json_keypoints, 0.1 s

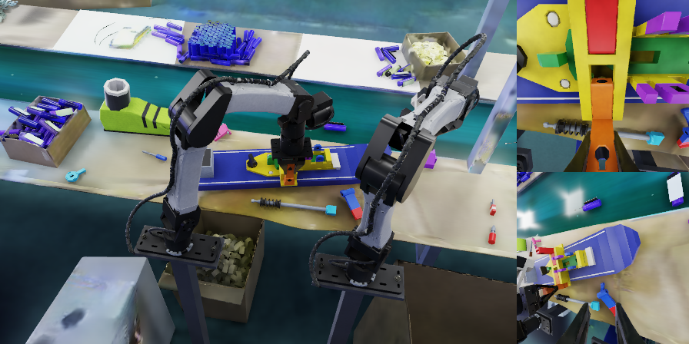R 281 -267 189, 41 43 -81, -1 -88 -47, 29. L 230 -20 80, 3 0 -100, 24 -97 0, 21. Camera -579 -89 970, 66 12 -74, 19 -98 0
{"right": {"points": [232.0, -318.4, 285.8, 281.1, -245.8, 200.3, 280.4, -288.6, 177.3]}, "left": {"points": [226.7, -20.2, 199.8, 235.3, -39.8, 80.0, 225.3, 0.3, 79.8]}}

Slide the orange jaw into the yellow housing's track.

{"right": {"points": [231.9, -318.5, 285.6, 281.0, -245.7, 200.3, 280.4, -288.4, 177.3]}, "left": {"points": [245.0, -17.4, 203.4, 258.1, -26.1, 84.0, 253.2, -6.7, 83.7]}}
